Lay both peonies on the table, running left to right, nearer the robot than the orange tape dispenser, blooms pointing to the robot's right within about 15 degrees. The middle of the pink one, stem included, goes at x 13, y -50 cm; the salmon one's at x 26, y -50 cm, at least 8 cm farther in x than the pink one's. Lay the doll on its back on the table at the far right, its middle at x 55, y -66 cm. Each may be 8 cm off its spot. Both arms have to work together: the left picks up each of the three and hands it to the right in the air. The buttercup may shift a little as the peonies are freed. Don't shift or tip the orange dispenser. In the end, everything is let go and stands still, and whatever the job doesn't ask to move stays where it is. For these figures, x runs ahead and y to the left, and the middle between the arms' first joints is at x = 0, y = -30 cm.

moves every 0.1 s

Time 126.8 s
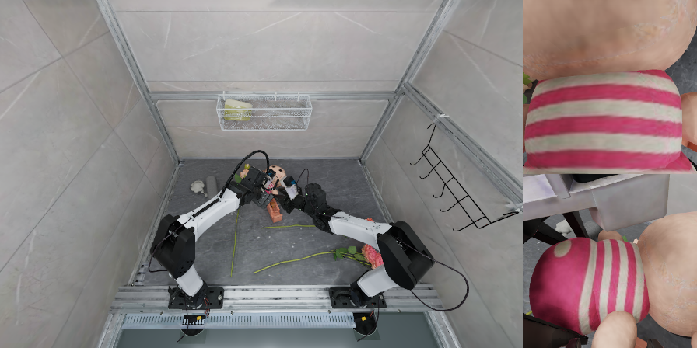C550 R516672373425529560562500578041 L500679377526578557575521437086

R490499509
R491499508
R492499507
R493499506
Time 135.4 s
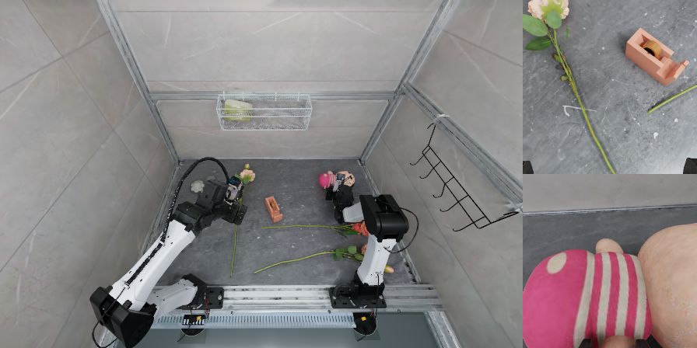C550 R595705410511533594599498489027 L475662350530576558588502453095

R505504504508500501490 L497519495493500503500
R504503502505500500514 L497519495494500503500
R504504500503500500505 L497519495494500503500
R504503499502500500525 L497519495493500503500
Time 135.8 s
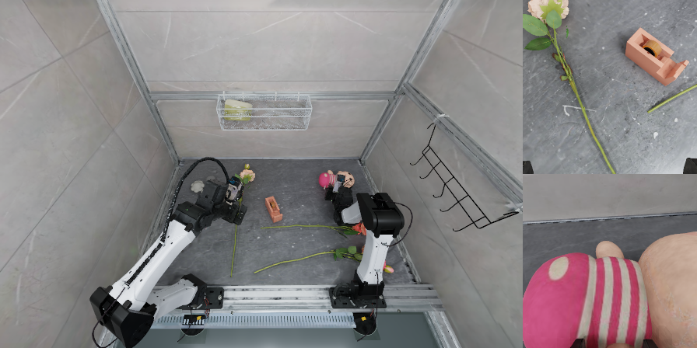C550 R596706411511528595599499489038 L475662350530576558588502453095

R504503498501500500517 L497519495493500503500
R503504495500500500511 L497519495494500503500
R503504493 L497519495494500503500
R502502483 L497519495494500503500
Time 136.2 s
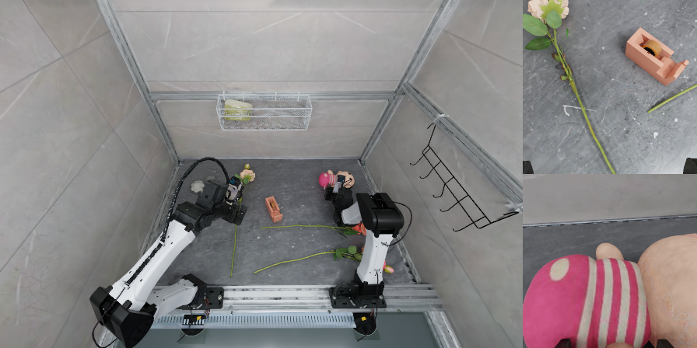C550 R596706410511528595599499489052 L475662350530576558588502453095

R500497475 L497519495494500503500
R499483470498500501500 L497519495494500503500
R500464472500501501500 L497516496494500502500
R501451478498501501500 L498510498496500502500
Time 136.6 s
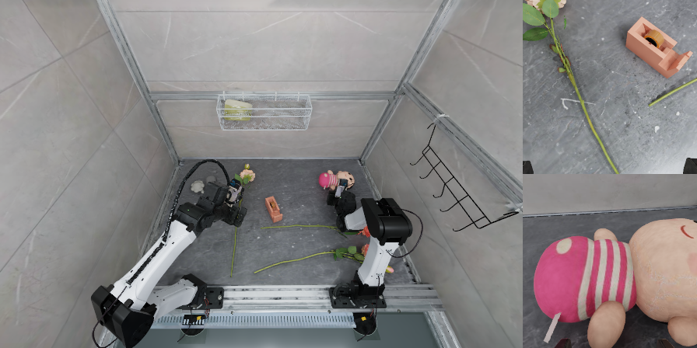C550 R596701401511529595599499489052 L475665348529578556588502453095

R501454480494501501500 L499506499497500501500
R501472482490501501500 L499506500
R501489484487501502500 L499506500
R501502489487501502500 L499505500
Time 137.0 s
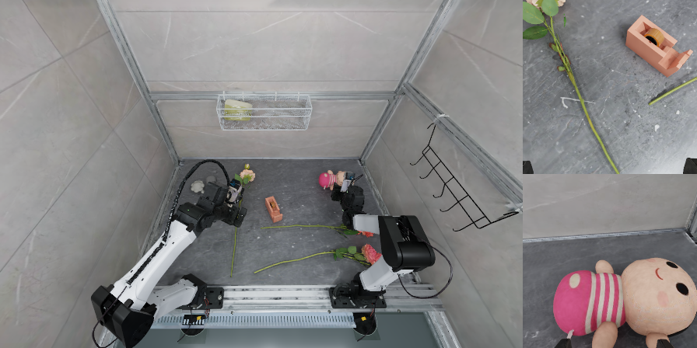C550 R596687397511531594599499488052 L475665348528578556588502453095

R501504492489501502500 L499505500
R501503494493501501500 L499506500
R501499497496501501500 L499505500
R501496499 L499505500
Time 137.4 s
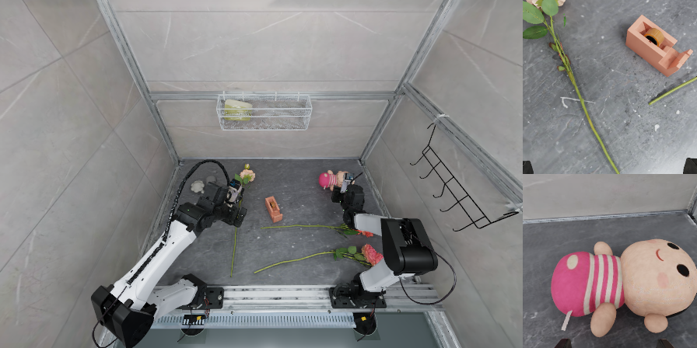C550 R596690396511538592599498488052 L475665348528578556588502453095

R501493500 L499505500
R501491500 L499505500
R501491501 L499505500
R501490501 L500505500
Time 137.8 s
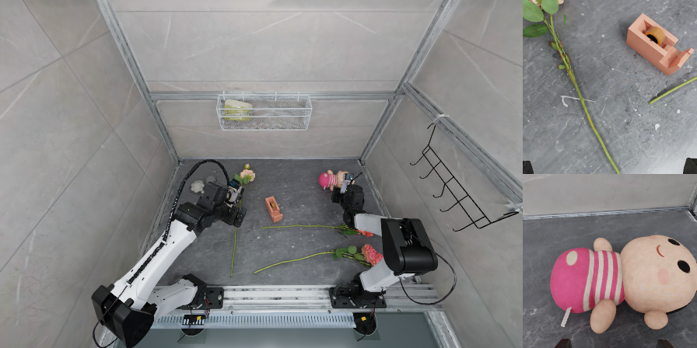C550 R596690395511539591599498489052 L474666348528579555588501453095

R501490501 L500504500
R501490501 L500502500
R501490501
R501490501
R501490501
R501490501
R501490501
R501490501
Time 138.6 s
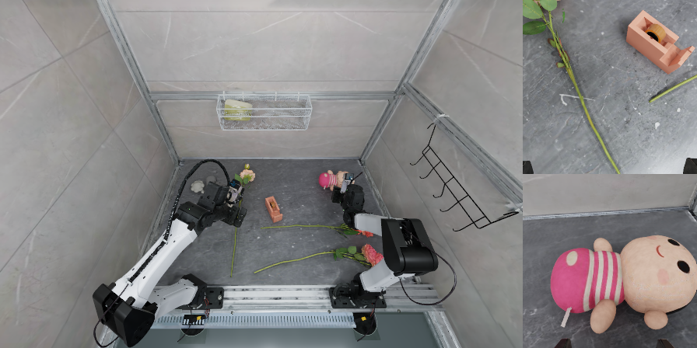C550 R596690395511539591599498488052 L474667348528579554588501453095

R501491501
R500494501
R500499500
hold
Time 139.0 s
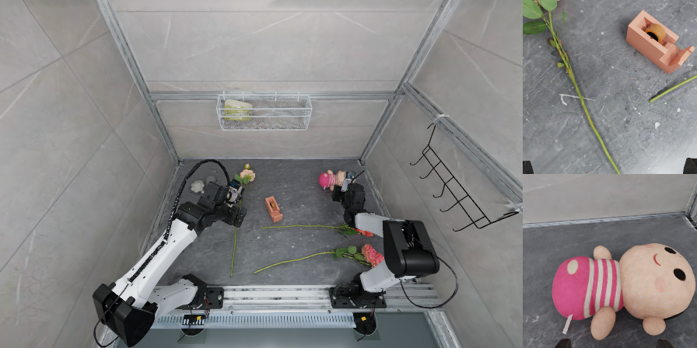C550 R596687396512538592599499488052 L474667348528579554588501453095

hold
hold
hold
hold
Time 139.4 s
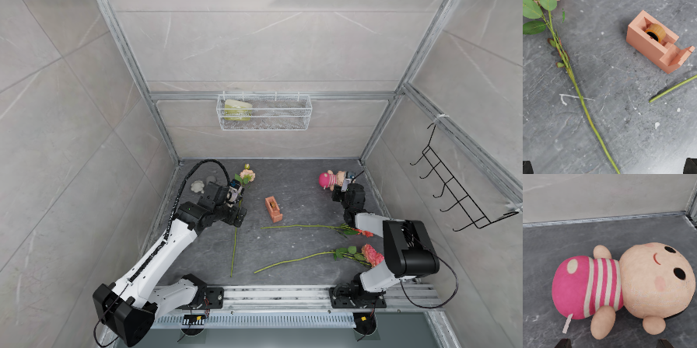C550 R596688396512538592599499488052 L474667348528579554588501453095

hold
hold
hold
hold
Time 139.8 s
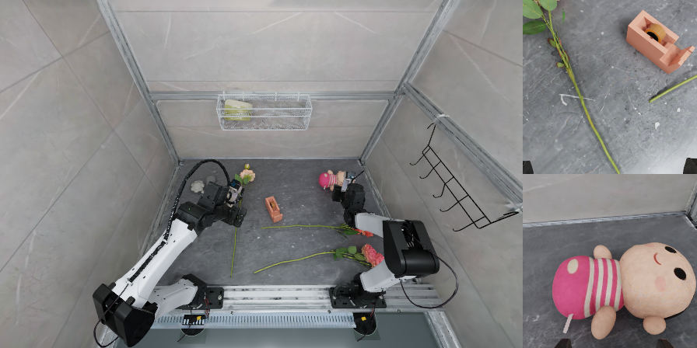C550 R596688396512538592599499488052 L474667348528579554588501453095

hold
hold
hold
hold
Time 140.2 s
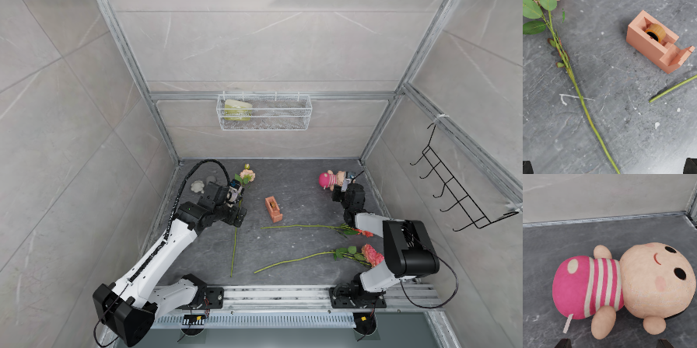C550 R596688396512538592599499488052 L474667348528579554588501453095

done
